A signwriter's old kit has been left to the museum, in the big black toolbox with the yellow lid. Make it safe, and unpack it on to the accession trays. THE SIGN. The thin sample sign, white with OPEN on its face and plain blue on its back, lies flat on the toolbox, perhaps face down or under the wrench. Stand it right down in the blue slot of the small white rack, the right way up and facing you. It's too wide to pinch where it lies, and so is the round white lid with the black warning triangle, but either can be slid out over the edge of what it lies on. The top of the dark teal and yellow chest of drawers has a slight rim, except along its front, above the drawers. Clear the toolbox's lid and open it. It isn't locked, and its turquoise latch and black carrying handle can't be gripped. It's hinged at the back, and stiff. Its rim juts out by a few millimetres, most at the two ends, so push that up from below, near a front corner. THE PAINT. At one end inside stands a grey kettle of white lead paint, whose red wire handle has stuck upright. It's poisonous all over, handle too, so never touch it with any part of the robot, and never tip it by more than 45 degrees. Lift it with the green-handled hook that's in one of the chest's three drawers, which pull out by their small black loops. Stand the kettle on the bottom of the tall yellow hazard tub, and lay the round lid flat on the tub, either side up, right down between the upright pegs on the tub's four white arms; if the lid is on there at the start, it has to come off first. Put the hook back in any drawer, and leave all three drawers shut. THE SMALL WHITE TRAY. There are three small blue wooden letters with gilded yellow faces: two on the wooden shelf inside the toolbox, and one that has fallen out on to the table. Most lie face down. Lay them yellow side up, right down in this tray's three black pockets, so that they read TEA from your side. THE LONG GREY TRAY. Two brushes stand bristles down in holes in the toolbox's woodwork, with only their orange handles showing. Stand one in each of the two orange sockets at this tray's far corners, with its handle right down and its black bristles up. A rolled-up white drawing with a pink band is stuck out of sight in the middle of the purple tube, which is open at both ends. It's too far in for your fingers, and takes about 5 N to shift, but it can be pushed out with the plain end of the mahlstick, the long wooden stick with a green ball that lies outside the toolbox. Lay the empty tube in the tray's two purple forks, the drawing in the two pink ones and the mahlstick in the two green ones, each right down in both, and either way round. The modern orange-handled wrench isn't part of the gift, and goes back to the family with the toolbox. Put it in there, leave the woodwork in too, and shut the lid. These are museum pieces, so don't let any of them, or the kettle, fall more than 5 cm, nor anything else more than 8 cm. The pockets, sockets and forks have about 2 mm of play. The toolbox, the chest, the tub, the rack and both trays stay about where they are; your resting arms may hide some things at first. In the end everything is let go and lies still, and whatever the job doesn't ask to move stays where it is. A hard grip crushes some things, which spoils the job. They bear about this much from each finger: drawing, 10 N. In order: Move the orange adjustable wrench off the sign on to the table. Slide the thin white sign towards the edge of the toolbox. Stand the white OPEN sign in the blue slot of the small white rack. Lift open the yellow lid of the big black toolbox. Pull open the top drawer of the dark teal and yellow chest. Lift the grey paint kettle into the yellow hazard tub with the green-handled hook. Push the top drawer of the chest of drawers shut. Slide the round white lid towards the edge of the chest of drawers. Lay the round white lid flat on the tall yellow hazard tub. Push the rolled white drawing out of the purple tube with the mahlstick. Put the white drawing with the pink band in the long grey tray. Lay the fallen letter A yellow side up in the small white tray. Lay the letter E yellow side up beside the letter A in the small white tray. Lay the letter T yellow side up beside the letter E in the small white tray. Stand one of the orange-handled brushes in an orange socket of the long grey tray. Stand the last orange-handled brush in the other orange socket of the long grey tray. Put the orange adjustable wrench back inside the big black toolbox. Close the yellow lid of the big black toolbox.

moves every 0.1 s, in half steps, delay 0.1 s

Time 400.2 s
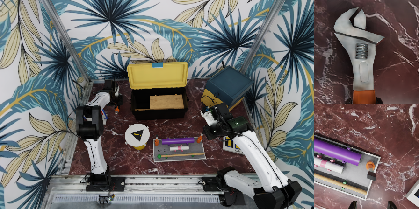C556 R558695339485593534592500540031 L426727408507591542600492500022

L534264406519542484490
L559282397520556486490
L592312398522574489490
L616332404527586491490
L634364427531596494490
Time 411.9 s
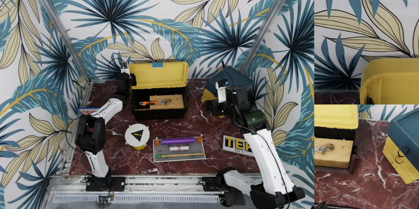C556 R562660360488566574599500516093 L452677429495517598600501505006

L504498499500502500495
L504498499
hold
L504498499500502500507
hold
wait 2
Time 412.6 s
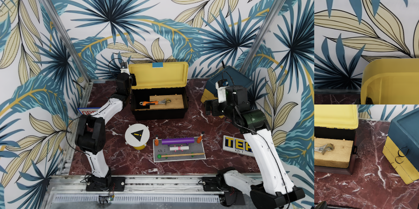C556 R562660360488566574599500516093 L452677429495517598600500505005

L502482477514500499500
L501464455528498498500
L498466429535496499500
L497472413535496499500
L496480407534494497500
L496488409536494497500
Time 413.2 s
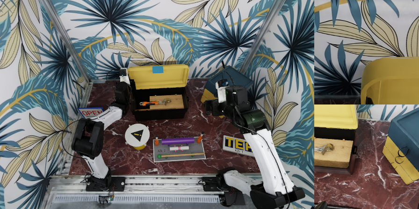C556 R562660360488566574599500516093 L452677418497501600600500503005

L495496413536494497500
L494500420536494495500
L494496438527494495500
L493502456518494497500
L495506473511494496500
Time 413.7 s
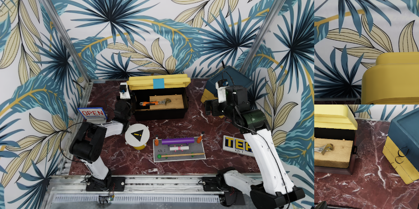C556 R562660360488566574599500516093 L453681405497486599600501503005

L496512478507494496500
L497516482504496497500
L497520484
L497524486
L498528488498496498500
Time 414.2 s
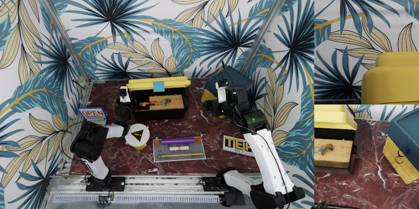C556 R562660360488566574599500516093 L453682402497482598600501503005

L498532490496496499500
L500536490494496499500
L498538492492496500500
L499536494492496500500
L499534496490496500500
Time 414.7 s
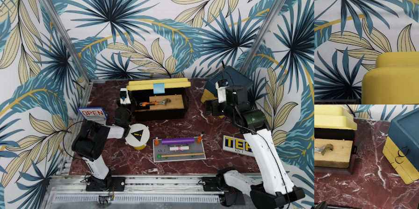C556 R562660360488566574599500516093 L453683401497480598600501503005

L499534496490496500500
L500534498490496500500
L500532498490496500500
L498532498490496500500
L498530500490498500500
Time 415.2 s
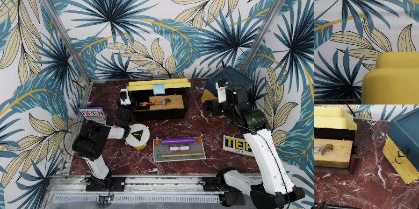C556 R562660360488566574599500516093 L453683400496480598600500504005

L498528502490498500500
L499526504490498502500
L499524504490500502500
L499524504490500502500
L499522504492500502500
